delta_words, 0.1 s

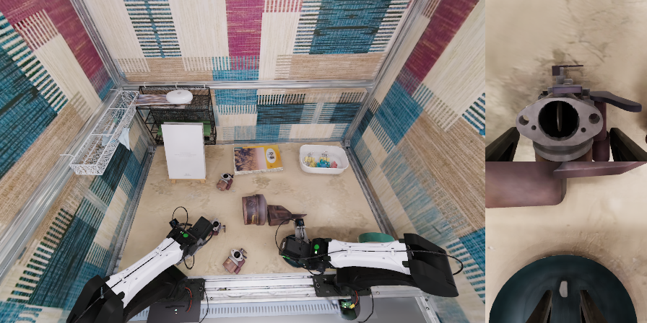R 207 869 258, -2 86 50, 100 -1 5, 25. L -236 861 254, -29 91 29, 77 4 64, 86. Camera 895, -1 78 63, 100 1 0

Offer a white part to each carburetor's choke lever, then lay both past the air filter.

R left 3 down 8 near 1 ccw 1 open 1 L right 4 down 15 away 6 tipaway 2 ccw 1 tipright 1 open 1
